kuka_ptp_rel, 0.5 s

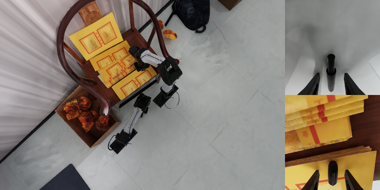R joints -3 94 56 -53 0 20, 267 -243 498, 0 0 -100, -39 -92 0, 45. L joints -73 197 104 -9 7 -13, 57 -36 15, -17 17 -97, -86 -50 6, 44. Camera -18 50 1602, 12 -13 -98, -72 -69 0

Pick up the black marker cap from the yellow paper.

R: PTP_REL {A1 0.01, A2 -0.07, A3 -0.98, A4 0.89, A5 0.03, A6 0.03}
R: GRIP(25.6)
L: PTP_REL {A1 0.07, A2 -0.38, A3 -0.39, A4 0.04, A5 0.16, A6 0.18}
L: GRIP(26.1)
